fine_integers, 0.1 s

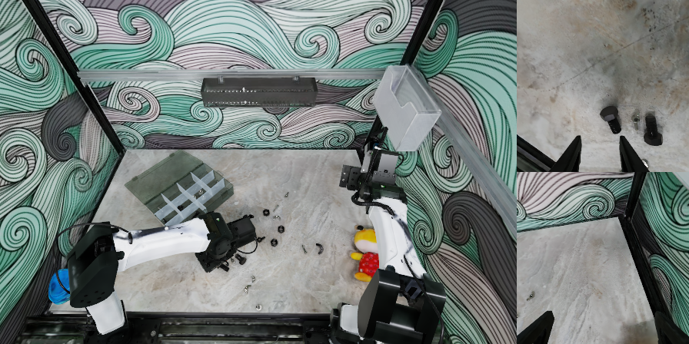R 400 -400 245, 76 -15 -64, -20 -98 0, 92. L 195 62 88, 18 21 -96, 63 -78 -5, 35. Camera -109 -85 866, 64 1 -76, 1 -100 -1
39995,-39957,24468,27561,-2763,13013,9160,19469,6188,8818,-28176,-9825,-3654,3513

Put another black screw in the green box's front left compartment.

39995,-39951,24474,27562,-2762,13008,9160,18029,3464,9377,-27707,-10203,-5382,3554
